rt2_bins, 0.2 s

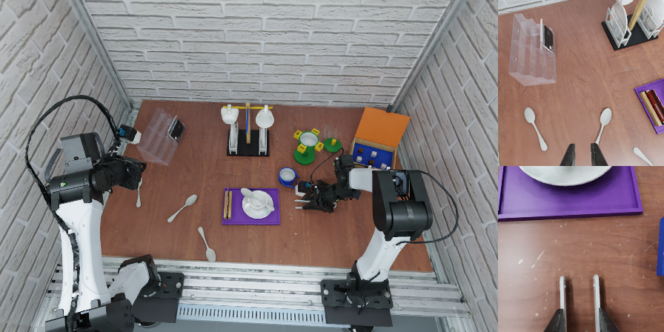R 287 -180 17, 2 64 -77, 100 -1 1, 29. L 250 312 289, 68 -20 -70, -29 -96 -1, 14. Camera -150 -5 932, 54 3 -84, 4 -100 -1

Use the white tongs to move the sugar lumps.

0 126 128 140 128 130 127 181 128 128 128 128 128 128 217
